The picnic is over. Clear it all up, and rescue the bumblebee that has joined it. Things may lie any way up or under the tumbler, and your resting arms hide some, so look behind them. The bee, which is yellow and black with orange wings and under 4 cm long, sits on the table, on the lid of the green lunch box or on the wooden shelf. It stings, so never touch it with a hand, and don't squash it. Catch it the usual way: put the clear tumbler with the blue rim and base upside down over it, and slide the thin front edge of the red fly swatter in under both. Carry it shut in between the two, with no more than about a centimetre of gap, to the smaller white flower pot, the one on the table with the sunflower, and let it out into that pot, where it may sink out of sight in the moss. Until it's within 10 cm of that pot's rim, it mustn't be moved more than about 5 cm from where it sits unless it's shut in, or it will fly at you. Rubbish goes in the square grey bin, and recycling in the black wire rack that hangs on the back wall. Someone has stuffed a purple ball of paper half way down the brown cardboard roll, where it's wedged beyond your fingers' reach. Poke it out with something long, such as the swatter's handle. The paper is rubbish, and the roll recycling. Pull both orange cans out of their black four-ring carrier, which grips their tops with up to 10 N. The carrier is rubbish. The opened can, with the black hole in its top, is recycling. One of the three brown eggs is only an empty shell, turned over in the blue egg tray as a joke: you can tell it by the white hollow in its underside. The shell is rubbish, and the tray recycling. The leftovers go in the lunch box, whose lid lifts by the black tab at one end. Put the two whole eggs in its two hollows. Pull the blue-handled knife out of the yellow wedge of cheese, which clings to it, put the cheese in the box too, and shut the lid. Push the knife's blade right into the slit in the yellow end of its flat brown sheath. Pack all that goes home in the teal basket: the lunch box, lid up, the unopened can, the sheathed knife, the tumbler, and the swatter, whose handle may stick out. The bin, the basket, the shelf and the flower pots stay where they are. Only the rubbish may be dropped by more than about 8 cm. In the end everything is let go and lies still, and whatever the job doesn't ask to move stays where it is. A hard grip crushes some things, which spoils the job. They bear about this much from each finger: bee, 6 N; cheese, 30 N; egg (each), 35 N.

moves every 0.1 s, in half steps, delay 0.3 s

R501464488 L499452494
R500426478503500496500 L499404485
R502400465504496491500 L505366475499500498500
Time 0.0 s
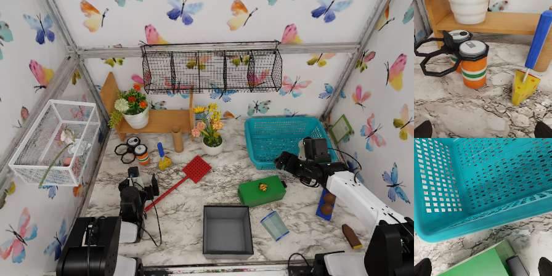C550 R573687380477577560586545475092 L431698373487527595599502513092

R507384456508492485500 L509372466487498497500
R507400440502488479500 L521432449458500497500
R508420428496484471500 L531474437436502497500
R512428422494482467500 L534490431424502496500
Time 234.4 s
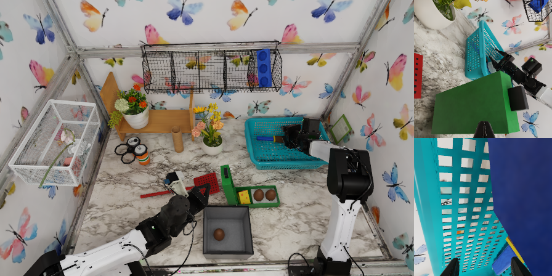C550 R587702438474553581517585450045 L497675351551527581550414497000

L497490506494506492500
L502494504495504494500
L504496500495504496500
L508498498
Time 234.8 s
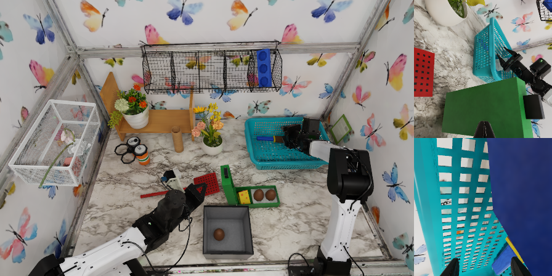C550 R587702438474553581517585449045 L494678353552533578550413503000

L507496501
L505494502
L505492502
L504490503
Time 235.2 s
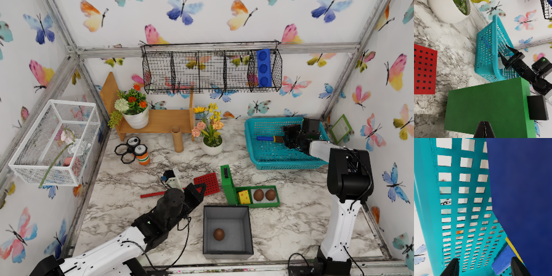C550 R587702438474553581517585449045 L494679353553535577550414504000

L504490503
L504490503
L504490503
L502490504
L502488504
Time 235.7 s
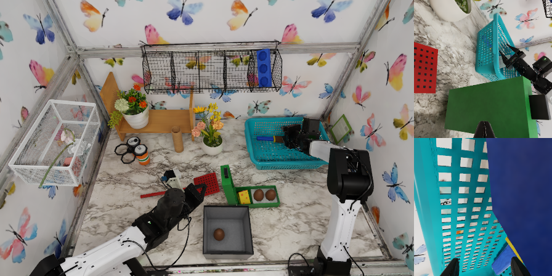C550 R587702438474553581517585449045 L495679352554535577550414505000

L502490504
L501492502
hold
hold
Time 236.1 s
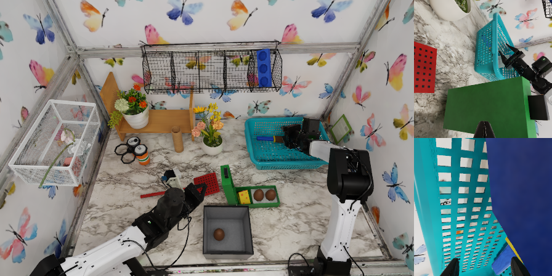C550 R587703438474553581517585449045 L495679353554534577549413505000

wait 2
L528500510
L556500521
L550500519
L544498520
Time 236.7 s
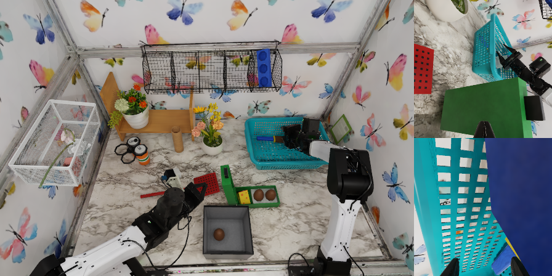C550 R587703438474553581517585449045 L495678353554534577548412504000

L535490525504494498500
L552480523496508505500
L565476512489522513500
L572478501481532519500
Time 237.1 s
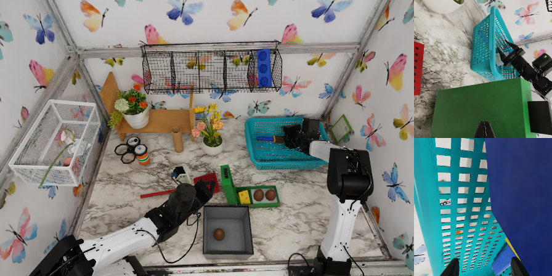C550 R587703438474553581517585449045 L503680356555535575549413505000

L579494491474540527500
L583520486470542529500
L584538479467542528500
L573552476469536527500
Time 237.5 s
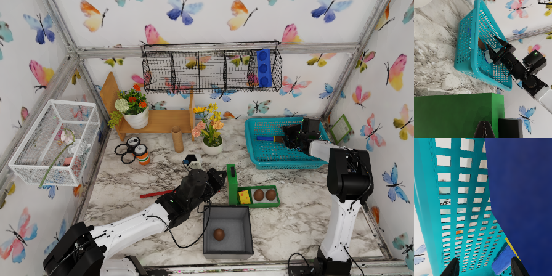C550 R587703438474553581517585449045 L514671361560538570550414503000

L572556474469536527500
L577560474469538527500
L562558472473534525500
L561568471473532525500
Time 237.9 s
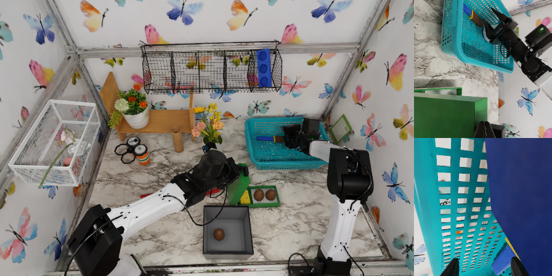C550 R587703438474553581517585449045 L528669364568549555557418503000

L560574469472528528500
L559576470474526529500
L558588468477520530500
L551594469482514530500
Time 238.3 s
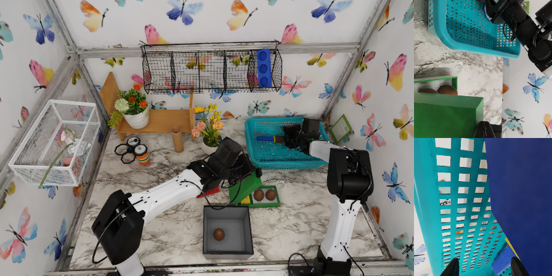C550 R587703438474553581517585449045 L541672365571559539563422503000

L545596470483512529500
L543608474490506528500
L533614476493500526500
L526614480495496525500
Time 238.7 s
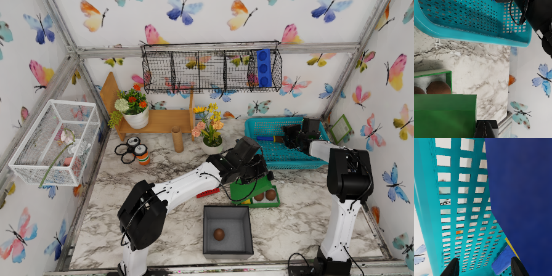C550 R587703438474553581517585449045 L551677365570565531567426502000

L511600486494494523500
L498594492493494522500
L492586493495494521500
L493582495494494519500
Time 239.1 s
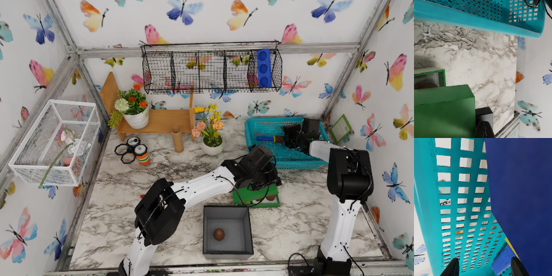C550 R587703438474553581517585449045 L561687362568567528570429500000

L494582492496496518500
L494574492495496516500
L497562490496498513500
L498558488497498513500
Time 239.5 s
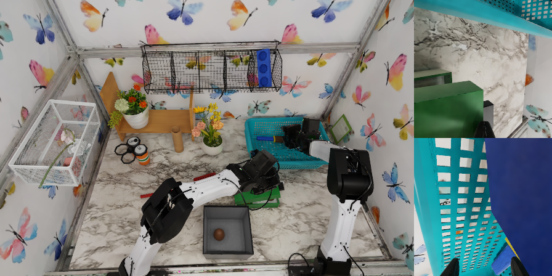C550 R587703438474553581517585449045 L561694363565570529573432502000

L498558488497498513500
L500558487497498513500
L498556488497498511500
L495550487497498511500
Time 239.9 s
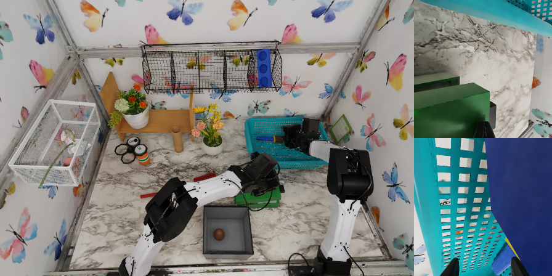C550 R587703438474553581517585449045 L562697363564571529574432503000

L493546486497498511500
L493542486497500511500
L492544484495500512500
L490544485495500512500
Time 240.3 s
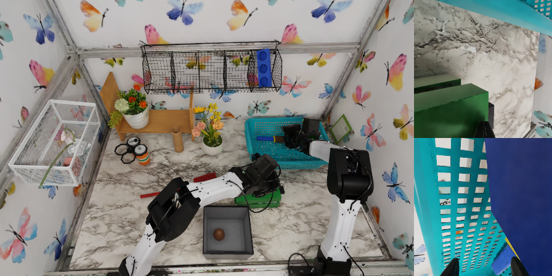C550 R587703438474553581517585449045 L563699364564571530574433503000

L491542487495500512500
L490532489496500509500
L493518495498498505500
L492506497
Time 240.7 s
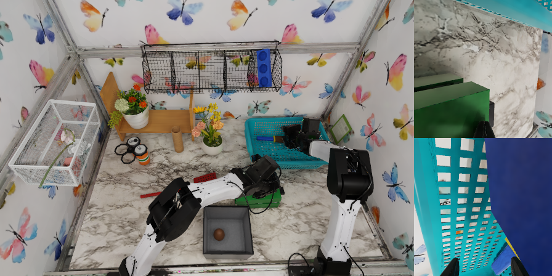C550 R587703438474553581517585449045 L563702362562573529575434503000

L495502498
L495502498
L495502498
L495502498
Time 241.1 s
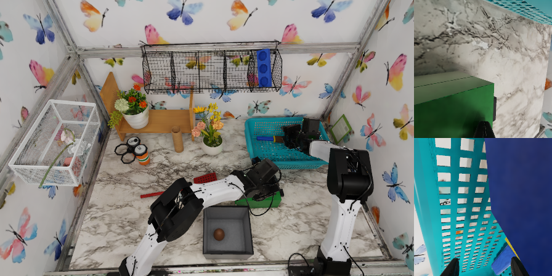C550 R587703438474553581517585449045 L562704362561574529576435504000

L495502498
L495502498
L495502498
L495502498
L495502498
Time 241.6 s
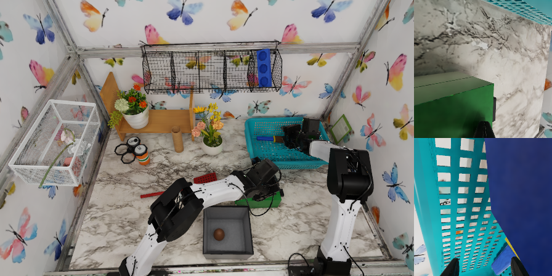C550 R587703438474553581517585449045 L562704362561574529576435504000

L495502498
R500484473496498502540 L481496494497500506500
R498468447495496503540 L468490490495500507500
R498456427493494504528 L460486487494500510500
R487436419488498506508 L467476488495502507500
R478420423488502506500 L475466495
R470422425483506506500 L480456501
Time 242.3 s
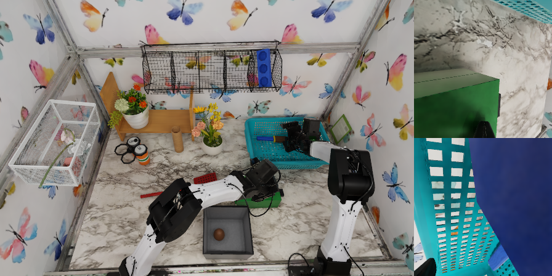C550 R587703435473555579517583447086 L560704360559576529578437505000

R467428423481508507500 L481452503503506494500
R464436422478506509500 L484448504503506489500
R470436423478508509500 L487444505504508487500
R481448438481508507500 L499442507505508484500
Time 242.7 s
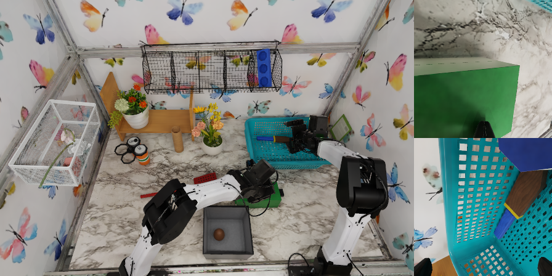C550 R585691426472558577514581444091 L554704358554580526582443508000

R479446434483508506500 L501436511510508481500
R476444427481508507500 L500432513511508478500
R469440415480508508500 L498426514512508476500
R468446406476508510500 L497424520514508475500
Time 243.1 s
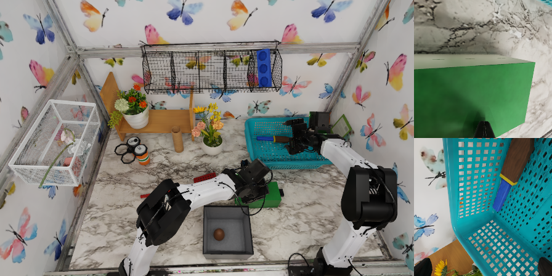C550 R580683416470564571510576435091 L548704357551583524583446509000

R468460399473510509500 L497426520514508475500
R470476394469510509500 L496432518515508477500
R478486419476510506500 L506434517515508477500
R479500416474510507500 L506438517513508477500
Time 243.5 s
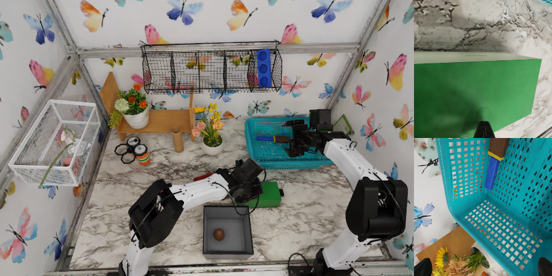C550 R576677406469569565507570429091 L543702356551582524583446509000

R479512412474510507500 L504438516513508477500
R474520397470510507500 L496440518513506477500
R479518412473508505500 L501438520513506477500
R481522415474508507500 L501438520515506477500
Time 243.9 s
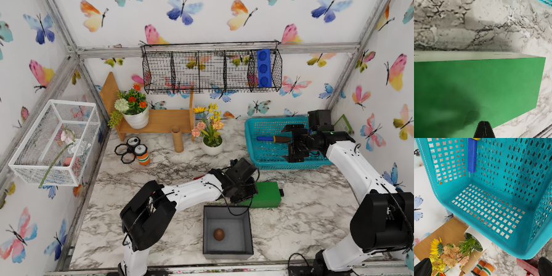C550 R571675394467575557502561420091 L538702356552582523583445509000

R480532413474508507500 L500438518515508477500
R471540400471508508500 L493442517513508477500
R477526420479506507500 L504440521515508477500
R476528427480506510500 L504440521515508477500
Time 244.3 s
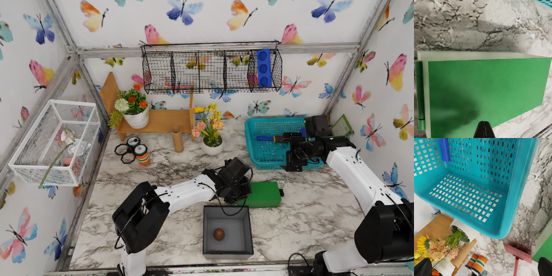C550 R568677384465580550499552415091 L533701355552582524583445509000

R475536425481508512500 L500442518515508477500
R467544418480506513500 L493442517513508477500
R467538423481506512500 L494440519516508478500
R473530440486506512500 L501440520516508478500
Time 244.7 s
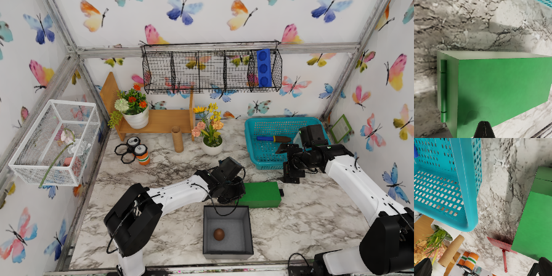C550 R564682374464583542496543410091 L528701355552582523583444510000

R481526449487508509500 L506444517516508478500
R483524455488506508500 L510446520514508479500
R484518461490506507500 L513446520514508479500
R488516463492504506500 L515444521516508478500
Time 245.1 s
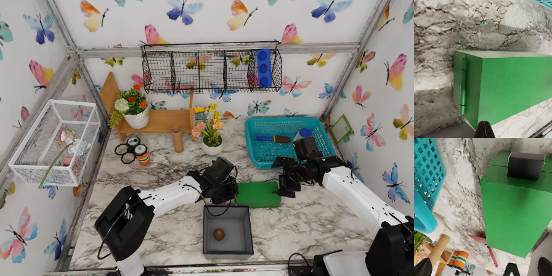C550 R559689364460585534493534406091 L523701355553582524582444510000

R490512467494504505500 L516446519515508481500
R492510472496504505500 L519446519515508481500
R501508479496504500500 L527444522517506480500
R507506487496504497500 L531444525515504481500
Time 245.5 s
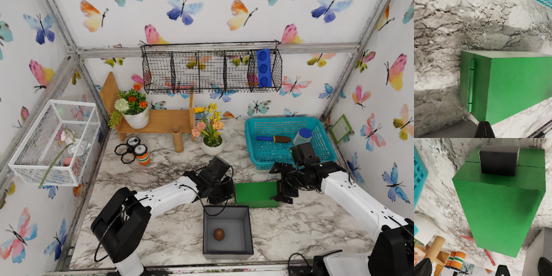C550 R557692360459586531491530405091 L520701355553581523582444510000

R513508491497504495500 L536442526517502480500
R514508493497506495500 L537440528517502480500
R513508491497506495500 L537440528517502480500
R511508490497504495500 L535440529517502480500
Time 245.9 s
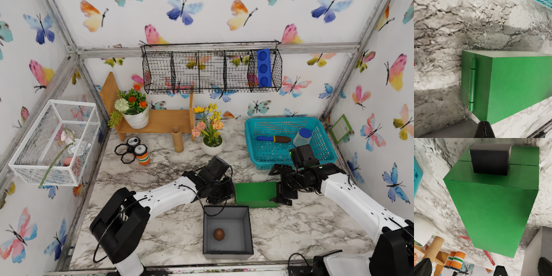C550 R557693359459586531490529405091 L520700355553581523582443509000

R511508490497504495500 L535440529517502480500
R511508490498504496500 L535440529517502480500
R511508490496504497500 L535440529517502480500
R508506489 L533446526515502481500
R506504490 L524460517511502486500
R504504491 L514476509506502490500
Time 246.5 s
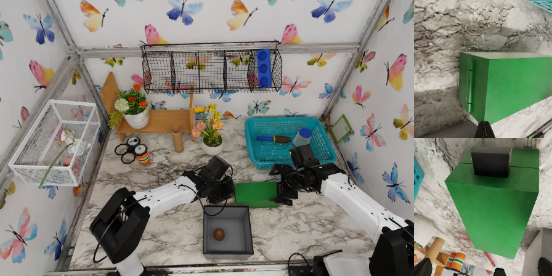C550 R558693359459586531490530405091 L521698356555579526581441508000

R503502494 L505486502
R503500496 L504492498
L501496497
hold
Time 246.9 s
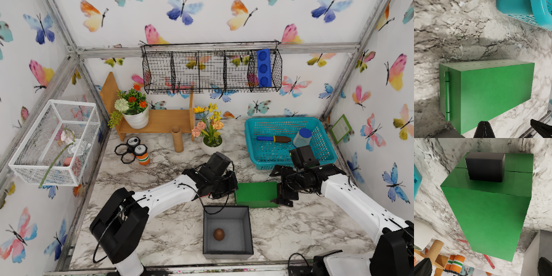C550 R558694358460587531489529405091 L524694359559575529577437505000

L499504498
L499504498
L499504498
L497504499
